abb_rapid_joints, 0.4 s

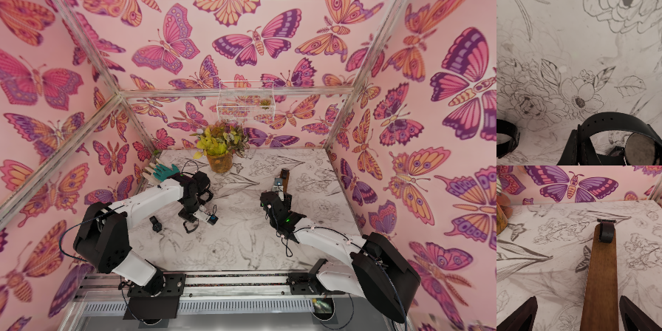R joints 40 76 33 4 40 26, 322 -170 141, 87 -10 -48, -11 -99 1, 81. L joints -28 97 67 -68 -1 90, 232 184 90, -10 6 -99, -88 45 12, 7. Camera -53 -51 798, 64 0 -77, -1 -100 -1
T_ROB_R: MoveAbsJ [40.3,75.9,32.9,4.5,40.4,25.9], vmax, fine, tool0;
T_ROB_R: g_MoveTo 81.1;
T_ROB_L: MoveAbsJ [-28.1,96.5,67.5,-68.1,-0.8,89.6], vmax, fine, tool0;
T_ROB_L: g_MoveTo 7.0;

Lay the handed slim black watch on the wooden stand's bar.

T_ROB_R: MoveAbsJ [64.2,69.9,32.2,-9.3,53.3,40.2], vmax, fine, tool0;
T_ROB_R: g_MoveTo 82.1;
T_ROB_L: MoveAbsJ [-30.3,107.3,82.6,-73.6,3.0,62.1], vmax, fine, tool0;
T_ROB_L: g_MoveTo 0.0;
